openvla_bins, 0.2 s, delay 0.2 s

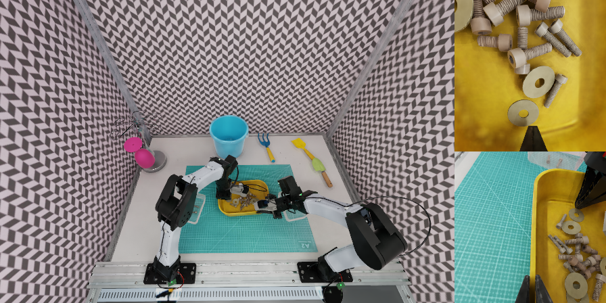R 141 269 834, -78 41 47, -15 -85 50, 7. L -4 229 907, 14 71 69, -7 70 -71, 0. Camera 882, -2 -63 -78

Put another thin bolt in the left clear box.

128 128 128 128 128 128 7 129 131 130 128 128 128 0
